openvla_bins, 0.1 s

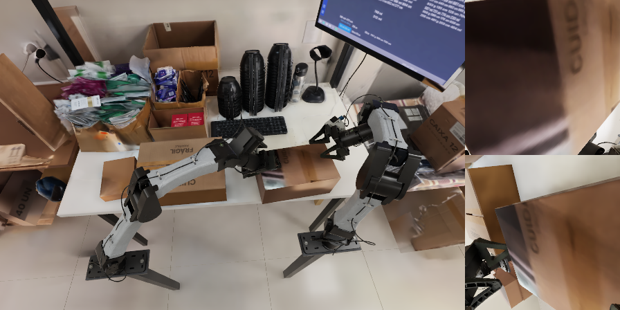R 309 -24 853, -75 31 58, 64 53 55, 90. L 129 49 859, 68 27 68, 73 -29 -62, 92. Camera 907, -3 -55 -83

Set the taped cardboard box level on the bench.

124 127 126 128 128 125 255 131 128 128 128 128 128 255
